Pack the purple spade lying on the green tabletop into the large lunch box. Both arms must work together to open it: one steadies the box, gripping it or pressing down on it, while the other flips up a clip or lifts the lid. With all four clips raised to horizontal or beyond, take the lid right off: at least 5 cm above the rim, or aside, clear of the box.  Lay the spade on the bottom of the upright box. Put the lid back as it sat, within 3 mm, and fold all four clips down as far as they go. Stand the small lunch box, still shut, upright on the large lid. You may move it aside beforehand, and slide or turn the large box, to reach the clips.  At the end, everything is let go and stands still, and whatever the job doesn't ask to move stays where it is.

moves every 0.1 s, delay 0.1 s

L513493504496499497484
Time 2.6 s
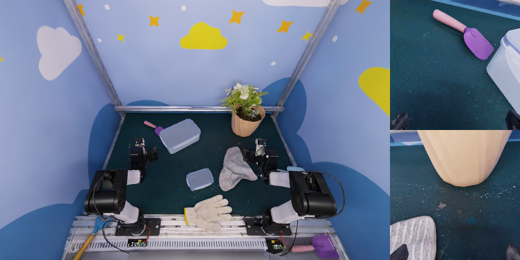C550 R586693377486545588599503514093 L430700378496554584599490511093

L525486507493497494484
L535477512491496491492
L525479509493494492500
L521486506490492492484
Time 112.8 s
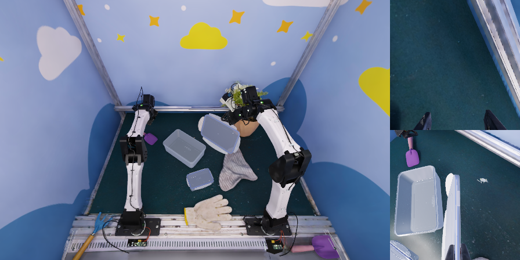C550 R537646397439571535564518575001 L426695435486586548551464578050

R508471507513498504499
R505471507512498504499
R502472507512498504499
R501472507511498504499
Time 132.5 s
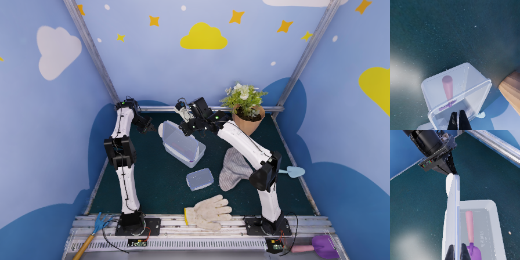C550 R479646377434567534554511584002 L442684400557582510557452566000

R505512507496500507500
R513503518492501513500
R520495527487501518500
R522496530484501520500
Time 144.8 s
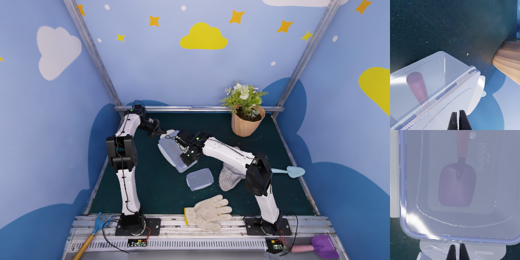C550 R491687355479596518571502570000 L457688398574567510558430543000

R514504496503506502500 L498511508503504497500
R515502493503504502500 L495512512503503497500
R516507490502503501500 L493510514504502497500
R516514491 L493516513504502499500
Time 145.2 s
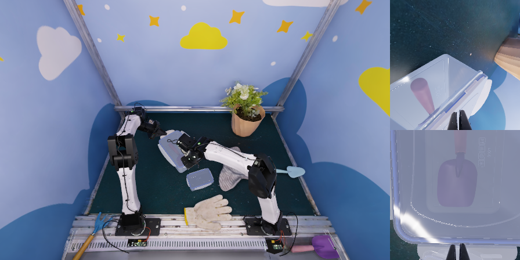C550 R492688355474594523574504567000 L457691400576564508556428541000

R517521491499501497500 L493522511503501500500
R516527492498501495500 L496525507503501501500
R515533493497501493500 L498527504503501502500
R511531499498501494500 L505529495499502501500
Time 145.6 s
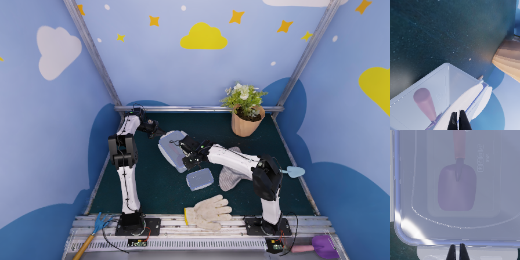C550 R491688356470591527574504567000 L455695402577563510555426539000

R507529503499501495500 L510526487495503500500
R502524509501502498500 L514517483493504498500
R497519514504502500500 L517510482492504497500
R495518515504502501500 L518506482492504496500
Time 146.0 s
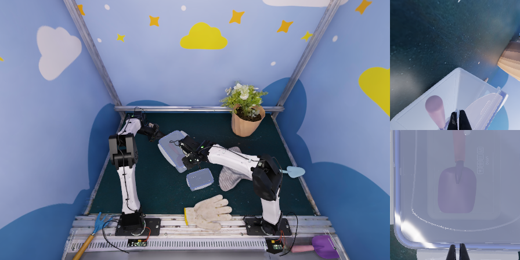C550 R491688356470591528574504567000 L455700401577564510555427540000

R491514518506502503500 L521505479490505495500
R489512521507502504500 L523504476488505495500
R487510524508503505500 L524504474487505494500
R485508525509503506500 L526504472487505494500
R484506527510503507500 L527504471486506493500
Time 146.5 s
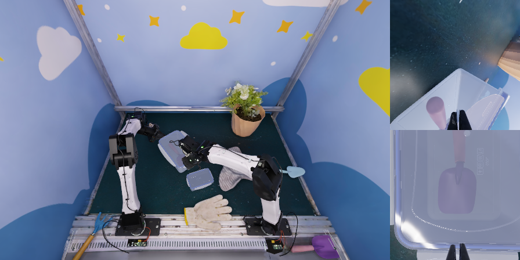C550 R491688356469591528575504567000 L455701401577564510555427540000

R484506528510503507500 L528503469485506493500
R491505521507503505500 L525499474487505493500
R498503515505502502500 L520498480490504493500
R501503512503502501500 L515497484492503494500
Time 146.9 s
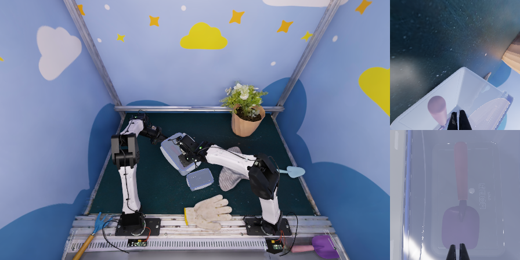C550 R485688361463585536575505566000 L460702395578562501555430545000

R503503510502502500500 L512497488494502495500
R504503508 L511498490496502495500
R505503508 L511498492496502495500
R505503507 L511497492497502495500
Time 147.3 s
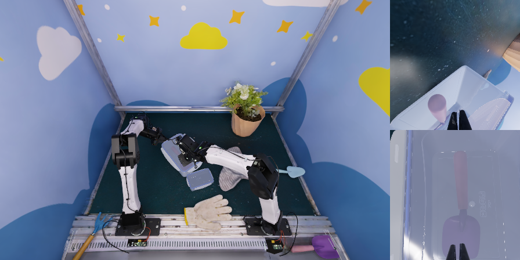C550 R485688362462585537575505566000 L460702393579562499555431547000

R505503507 L511496494497502496500
R505503506 L510497495498502496500
R504503504 L507497496499501497500
R502503501 L503499498
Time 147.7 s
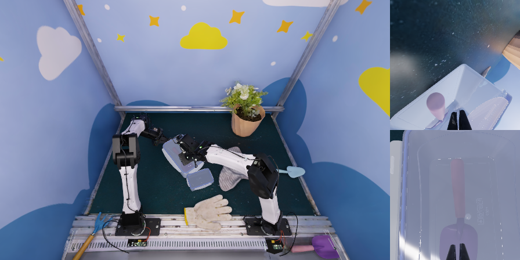C550 R486688364463584539576504565000 L463701392581559496553430548000

R501503499
R501503498
R501503498
R501503498
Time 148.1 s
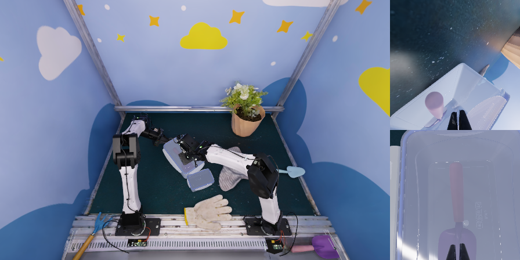C550 R486688364463584539576504564000 L463701391581558496552430548000

R501503498
R501503498
R501503498
R501503498
R502503498
R502503498 L499499501
R502503498
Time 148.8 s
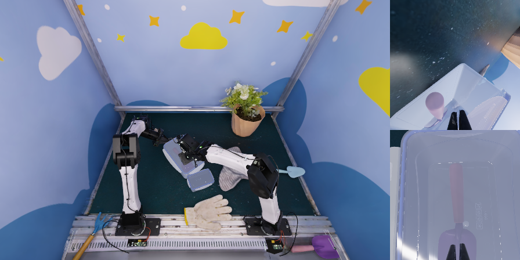C550 R486688365463584540576504564000 L463701391581558496552430548000

R502503497
R502503497
R502503497
R502503497
R502503497
R502503497
R510493488496499496500 L495499507502499504500
R518484479493499493500 L491499512504498507500
R519482477493499493500 L491498513504497507500
R526481469491499492500 L489497518506496509500
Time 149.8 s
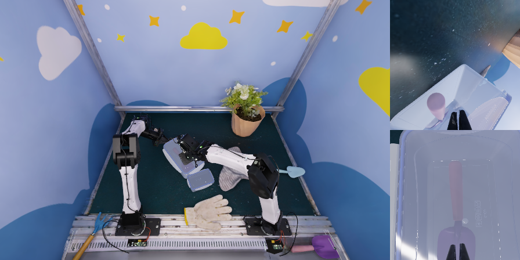C550 R488688363467587537577502564000 L463702392580560496554431548000

R529480465491499492500 L487496521507496510500
R525480467492499494500 L488495521507496510500
R524480464492498495500 L486493523508495511500
R524479463492498496500 L484495523508494512500
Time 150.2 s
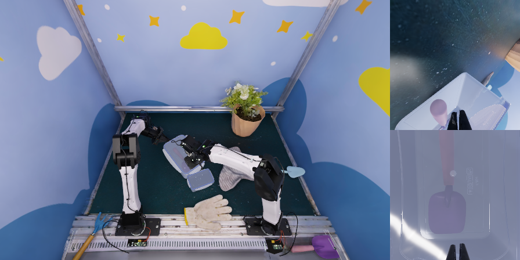C550 R497688354477593528576499565000 L460702395575566500558433546000

R518479469494499498500 L487494521507495510500
R513483474496500501500 L485491524509494511500
R509489478499500504500 L483489527510494512500
R506494483500500505500 L486490523509494510500
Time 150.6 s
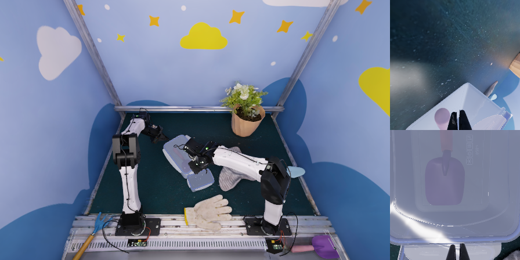C550 R503688347482596523575499566000 L458704399569572505562437546000

R500495488500500505500 L489488519508496508500
R496499492500500504500 L492489514506496505500
R495502494500500505500 L494487512505497504500
R495503494501500505500 L495487512505497503500
